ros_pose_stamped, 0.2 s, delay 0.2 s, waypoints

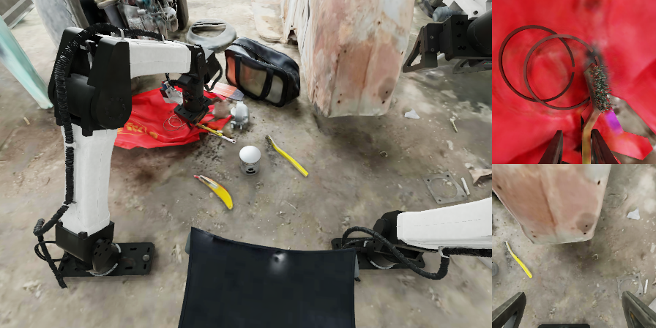R 272 -358 312, 47 0 -88, -2 -100 -1, 93. L 410 157 16, 9 18 -98, 85 -53 -2, 29. Camera -94 4 560, 53 -2 -84, -2 -100 1
right_pose: {position: {x: 0.2717, y: -0.3581, z: 0.3116}, orientation: {x: -0.970, y: 0.011, z: -0.241, w: 0.003}}
right_gripper: {position: 0.0930}
left_pose: {position: {x: 0.4100, y: 0.1568, z: 0.0162}, orientation: {x: -0.870, y: -0.482, z: -0.084, w: 0.057}}
left_gripper: {position: 0.0286}

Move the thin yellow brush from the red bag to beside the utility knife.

right_pose: {position: {x: 0.2716, y: -0.3586, z: 0.3112}, orientation: {x: -0.970, y: 0.011, z: -0.241, w: 0.002}}
right_gripper: {position: 0.0940}
left_pose: {position: {x: 0.4100, y: 0.1569, z: 0.0157}, orientation: {x: -0.873, y: -0.477, z: -0.086, w: 0.058}}
left_gripper: {position: 0.0257}
